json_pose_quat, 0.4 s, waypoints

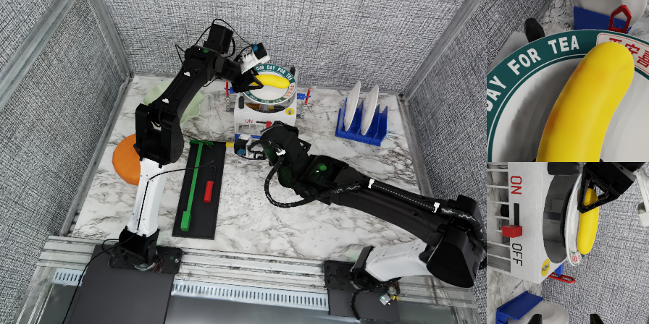R 304 -35 274, 92 13 -37, 37 6 93, 31. L 534 26 218, 29 -76 -58, -95 -31 -6, 33. Camera -161 22 871, 51 3 -86, 9 -100 1
{"right": {"position": [0.304, -0.035, 0.274], "rotation": [0.368, 0.540, 0.627, 0.424], "gripper": 0.031}, "left": {"position": [0.534, 0.026, 0.218], "rotation": [0.246, 0.711, -0.533, 0.387], "gripper": 0.033}}

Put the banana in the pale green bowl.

{"right": {"rotation": [0.368, 0.540, 0.628, 0.424]}, "left": {"position": [0.529, 0.039, 0.263], "rotation": [0.242, 0.715, -0.494, 0.433], "gripper": 0.000}}
